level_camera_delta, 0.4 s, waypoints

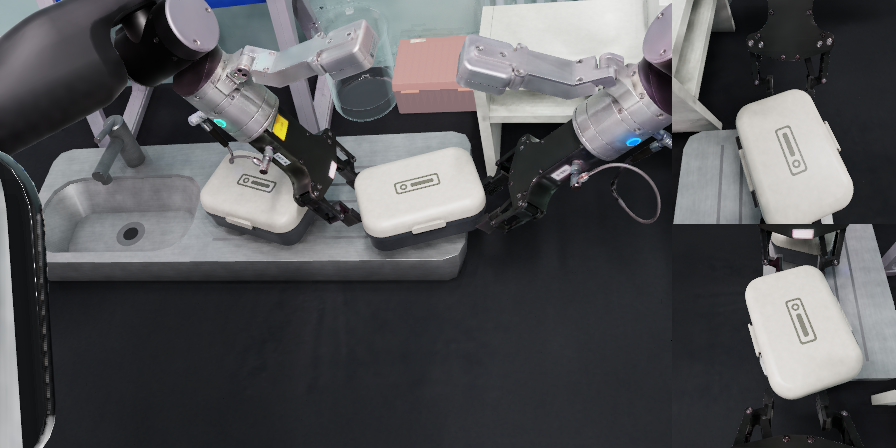R 16 662 530, -69 71 12, 18 0 98, 41. L -130 659 561, 49 87 -9, -17 -1 -99, 41. Camera 760, -17 77 61, 98 22 0

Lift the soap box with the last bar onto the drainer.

R482518525500498501499 L495518525501499500499
